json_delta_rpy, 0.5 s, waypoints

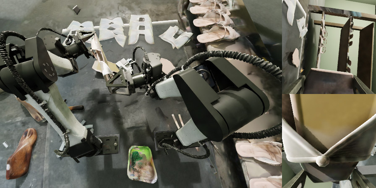R 224 90 315, -21 98 -6, 0 -6 -100, 77. L 494 173 285, 51 -86 1, 10 7 99, 76. Camera 59 -1 745, 29 -6 -95, -7 -100 4

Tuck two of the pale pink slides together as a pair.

{"right": {"position": {"x": 5.0, "y": 1.1, "z": -3.7}, "rotation": {"roll": 0.3, "pitch": -1.1, "yaw": 0.1}, "grip": 0.55}, "left": {"position": {"x": -3.9, "y": -1.3, "z": 8.0}, "rotation": {"roll": 1.0, "pitch": -2.7, "yaw": 0.0}, "grip": 0.55}}
